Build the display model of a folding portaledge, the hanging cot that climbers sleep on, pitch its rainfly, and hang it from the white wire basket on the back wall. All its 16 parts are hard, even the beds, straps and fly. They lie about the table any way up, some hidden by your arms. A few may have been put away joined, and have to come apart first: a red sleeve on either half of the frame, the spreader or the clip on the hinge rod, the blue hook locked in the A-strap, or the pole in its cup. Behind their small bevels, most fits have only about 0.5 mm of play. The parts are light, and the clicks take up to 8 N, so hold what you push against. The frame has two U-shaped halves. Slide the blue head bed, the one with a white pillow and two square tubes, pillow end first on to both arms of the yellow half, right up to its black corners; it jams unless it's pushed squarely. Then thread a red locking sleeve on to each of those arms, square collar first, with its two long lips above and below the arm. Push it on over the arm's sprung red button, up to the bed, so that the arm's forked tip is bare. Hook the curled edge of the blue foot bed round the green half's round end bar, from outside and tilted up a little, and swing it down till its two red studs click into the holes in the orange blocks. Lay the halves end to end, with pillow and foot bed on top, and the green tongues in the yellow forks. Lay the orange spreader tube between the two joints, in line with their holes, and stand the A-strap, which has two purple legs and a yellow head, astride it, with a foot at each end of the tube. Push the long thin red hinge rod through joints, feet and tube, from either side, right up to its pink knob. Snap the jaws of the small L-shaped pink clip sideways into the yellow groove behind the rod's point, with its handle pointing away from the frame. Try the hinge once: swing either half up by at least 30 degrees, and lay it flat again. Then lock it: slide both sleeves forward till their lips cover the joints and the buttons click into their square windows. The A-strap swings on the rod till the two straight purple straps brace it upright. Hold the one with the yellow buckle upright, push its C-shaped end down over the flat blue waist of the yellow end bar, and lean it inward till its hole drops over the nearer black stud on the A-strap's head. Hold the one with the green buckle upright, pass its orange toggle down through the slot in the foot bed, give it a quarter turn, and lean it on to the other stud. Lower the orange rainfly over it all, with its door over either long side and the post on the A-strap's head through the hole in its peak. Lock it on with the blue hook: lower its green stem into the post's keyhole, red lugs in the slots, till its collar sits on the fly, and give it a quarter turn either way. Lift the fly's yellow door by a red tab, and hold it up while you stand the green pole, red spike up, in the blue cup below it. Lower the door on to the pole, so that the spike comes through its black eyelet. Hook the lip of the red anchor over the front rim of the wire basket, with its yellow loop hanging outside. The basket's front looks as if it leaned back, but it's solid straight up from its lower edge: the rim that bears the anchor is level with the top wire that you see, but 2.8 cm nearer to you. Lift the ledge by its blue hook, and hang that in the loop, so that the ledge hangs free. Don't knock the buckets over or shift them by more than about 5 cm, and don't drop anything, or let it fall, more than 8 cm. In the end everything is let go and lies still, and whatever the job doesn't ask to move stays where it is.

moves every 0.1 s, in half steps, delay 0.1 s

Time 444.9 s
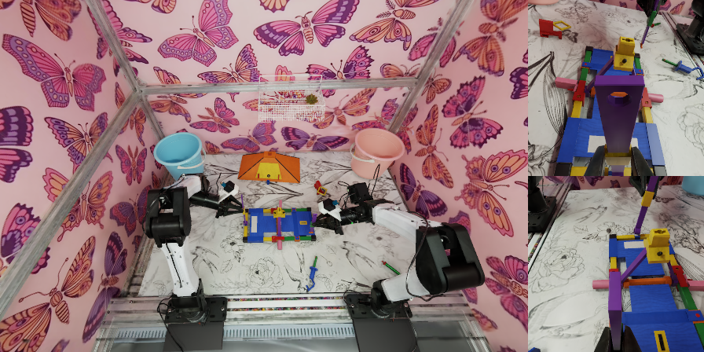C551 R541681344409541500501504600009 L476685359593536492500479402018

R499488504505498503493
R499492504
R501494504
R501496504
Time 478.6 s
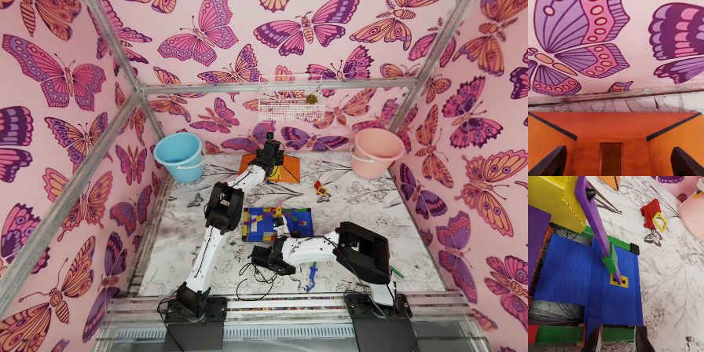C551 R526697340534553578584446499023 L507686441509547588600496491077

R534500451460532538500 L492516501
R534504449460532538500 L494514501
R535506447460532536500 L494514501
R535508445460530536500 L494512501
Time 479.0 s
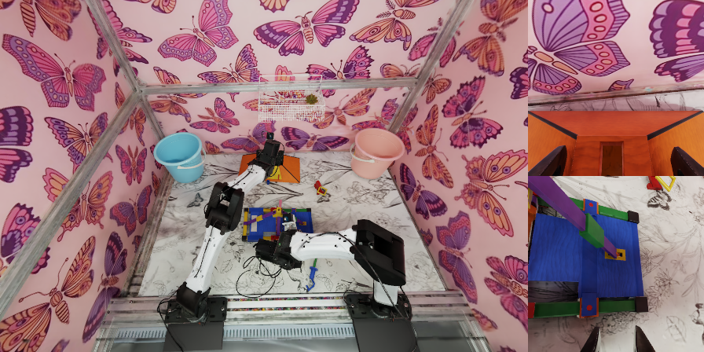C551 R530697336533570564592462494023 L507687441509548587600497491077

R535508443457530534500 L494506501
R533506443457530534500
R528504442458530536500
R526506442460528536500 L502496502
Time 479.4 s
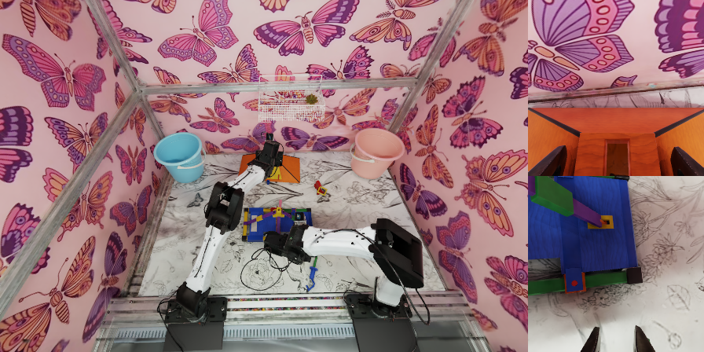C551 R535698331528583547596475486023 L506689441508549587600498492077

R526506441460528536500 L502496502
R522504441460528538500
R514504445462526537500
R507502450466524535500
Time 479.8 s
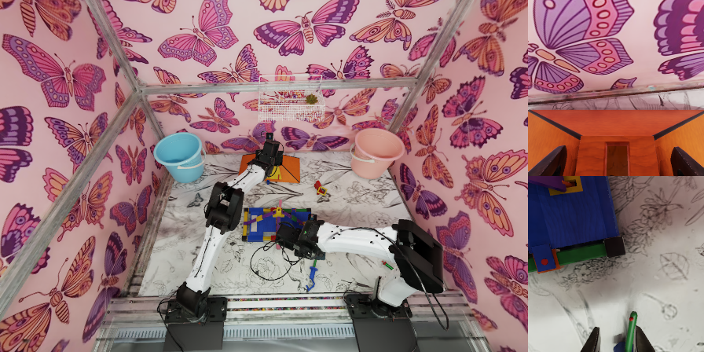C551 R541699325521593529596486476023 L506688441508548587600498492077

R502500457469520532500
R496500466476514525500
R496498468480512522500
R497498470482512522500
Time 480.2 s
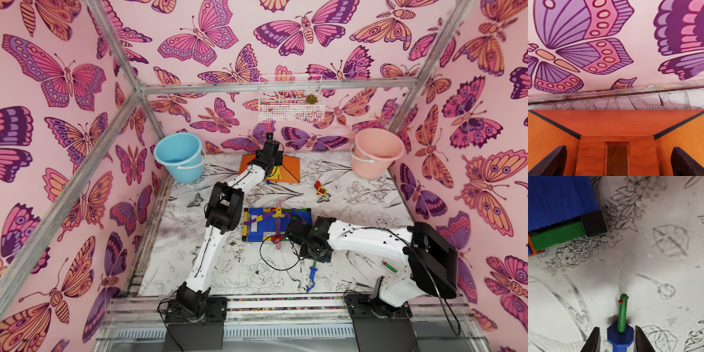C551 R543700321513598517595493469023 L506688441508548587600498492077

R501496469480514524500
R503494469480514524500
R497494474483512521500
R494494477487508519500
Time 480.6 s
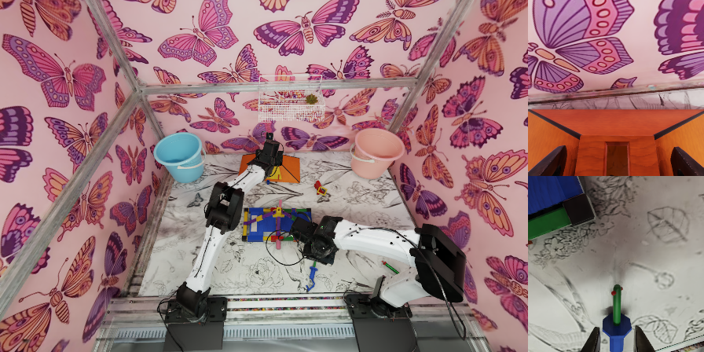C551 R545700319507599510593497464023 L506688441508548587600498492077

R491494483490504514500
R491494485492504512500
R492494489494504511500
R494494489494504511500
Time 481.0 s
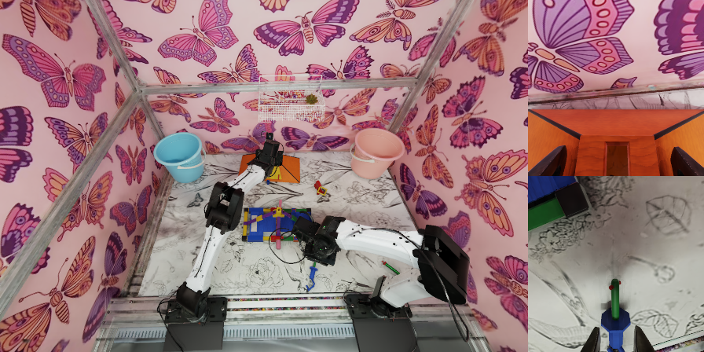C551 R545701318505600507593498463023 L506688441508548587600498492077

R496494491496502509500
R497496492497500505500
R497498496
hold
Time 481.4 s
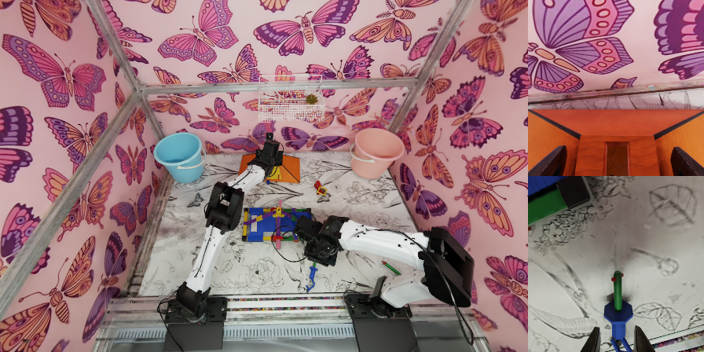C551 R544700317500600505592501462023 L506688441508548587600498492077

hold
hold
hold
R502522502500500500507
R502538502500498500507
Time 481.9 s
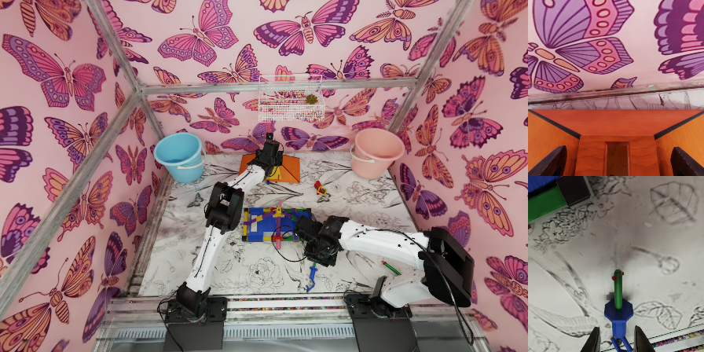C551 R544700317500600505592502462024 L506688441508548587600498492077

R502550502
R499548504
R493540507
R492532510
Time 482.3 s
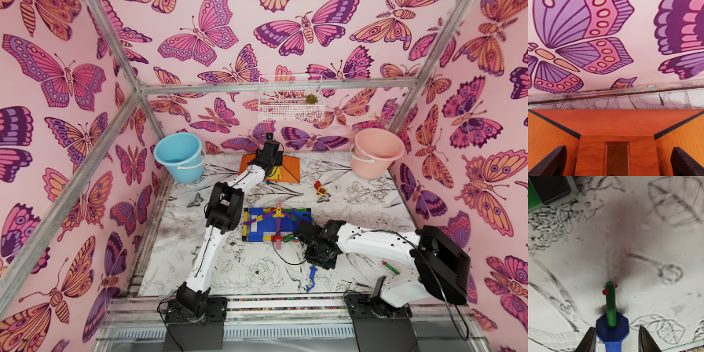C551 R545706316501600504592500461029 L506688441508548587600498492077

R493528507
R495520505
R499520504
R499522504
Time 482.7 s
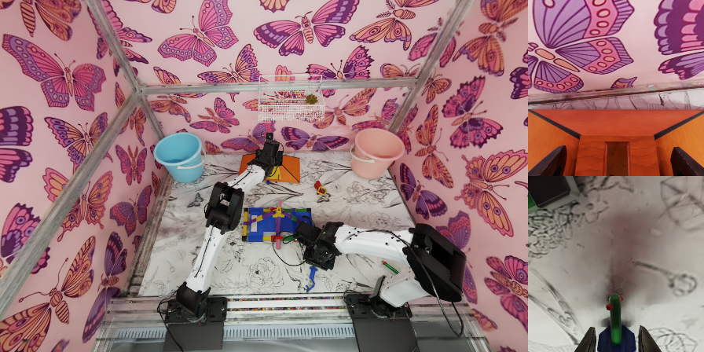C551 R545709317500600505592502461029 L506688441508548587600498492077

R500526502
R500526502
R500518502
R498512502
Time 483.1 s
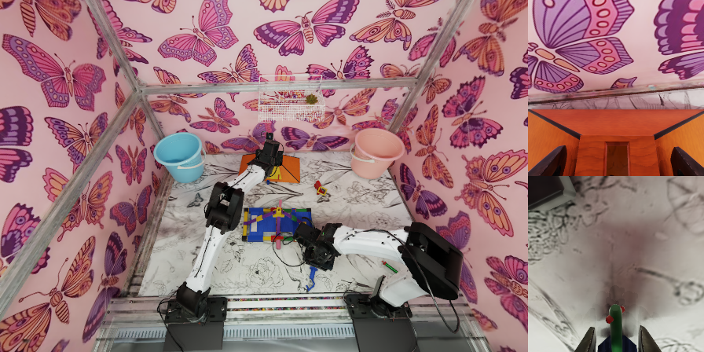C551 R545712317500600505592502461029 L506688441508548587600498492077

R500508502
R502508500
R502508500
R502508500
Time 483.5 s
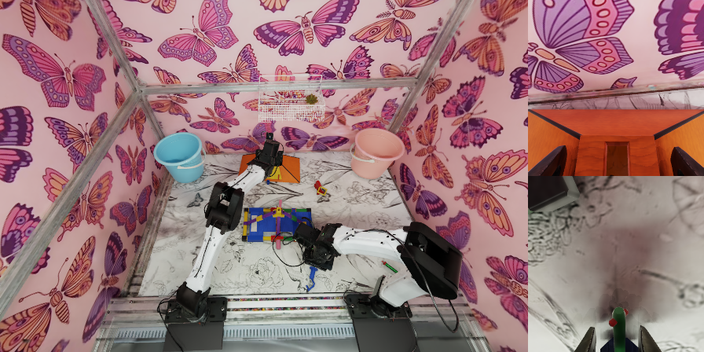C551 R544712317499600505592502461029 L506688441508548587600498492077

R502508500
R502506500
hold
hold
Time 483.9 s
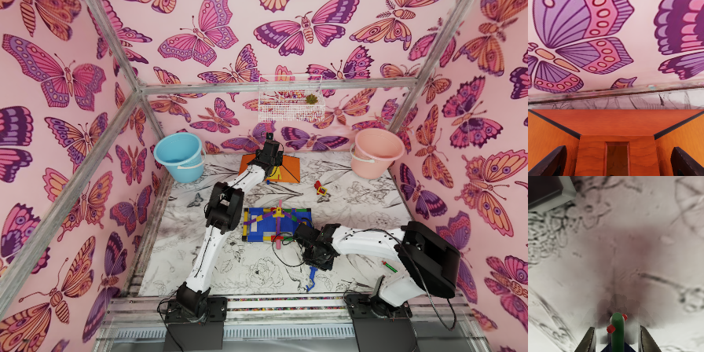C551 R545713317500600505593502462029 L506688441508548587600498492077

hold
hold
R500500500500500498471 L500500498500500500463
R500500500500500500471 L500500498500500500463
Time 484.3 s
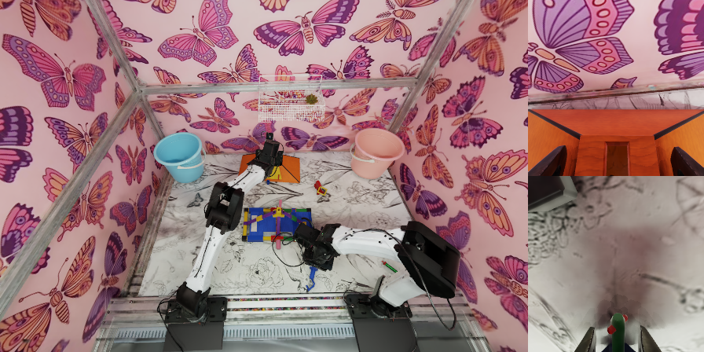C551 R545713317500600505593502462021 L506688441508548587600498492069

R500498500502500500489 L500500500500500500480
R500498500502500500494 L500500500500500500486
R500498500502500500494 L500500500500500500486
R500498500502500500494 L500500500500500500486
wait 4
R502474500 L505476493
R502450500 L508452486
R503428504 L504422455
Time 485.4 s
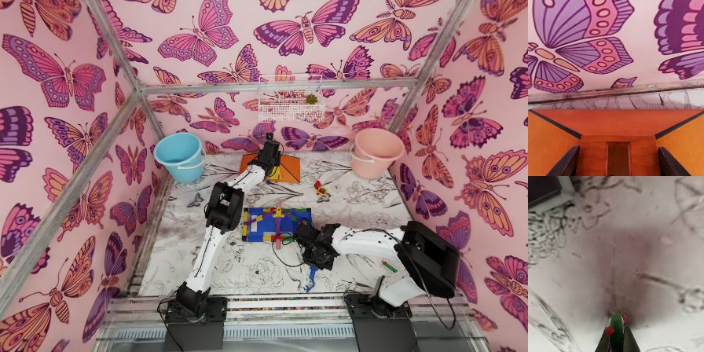C551 R545713317501600504593501462007 L506688441508549587600498492056

R502414510 L499394427
R517400529506502509494 L498368397
R524426522503500508494 L503376424508500497490
R537416536506502513494 L499368425511498494490
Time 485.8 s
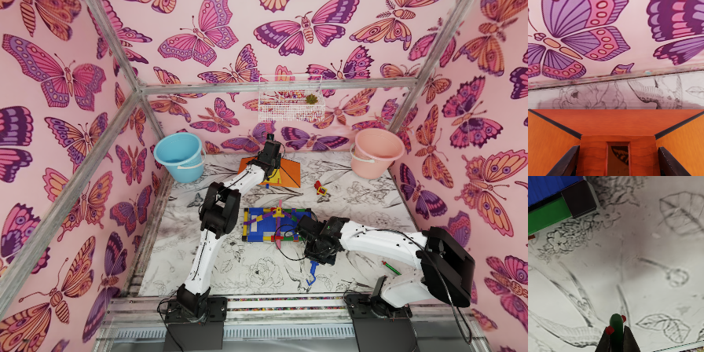C551 R545701320496600508592506461007 L506682431509553584600500490056

R534406543507498519494 L491376418511496494490
R535386557511496527494 L488382397506494497490
R539386570515496536494 L484368389508492497490
R539398570515492540494 L493358383511492494490
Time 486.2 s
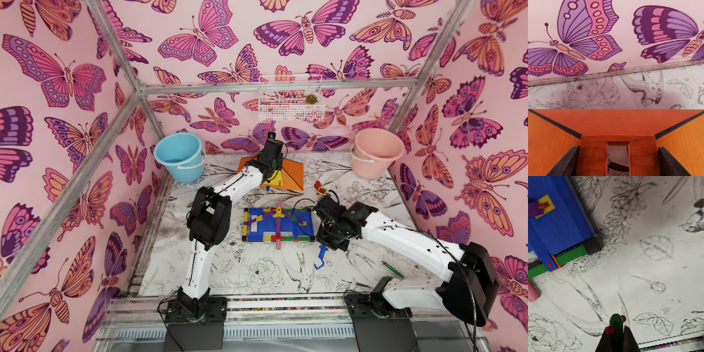C551 R553687329487598515588518456007 L507669418510553584599500489056

R536442563513488538494 L492382388509492494490
R525476559513484536494 L486410399507490495490
R515496558517482536494 L483438407504488497490
R498500545515482530494 L481460436502488498490
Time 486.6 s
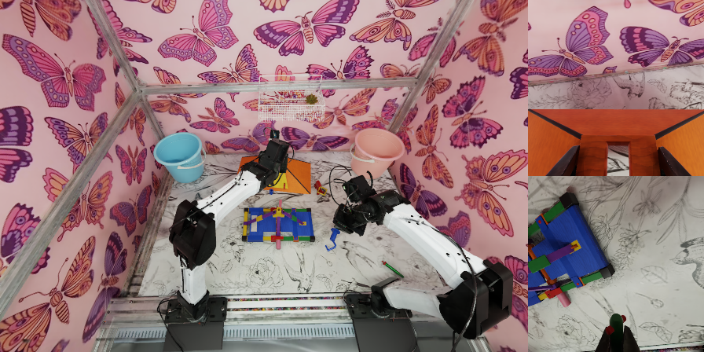C551 R563679339474594521582533453007 L509653401511550586599498488056

R499508551517484529494 L484466434504488497490
R503516562520488533494 L485466426506486497490
R513526573521492537494 L488466409506486497490
R505516562519492529494 L489458429507488495490
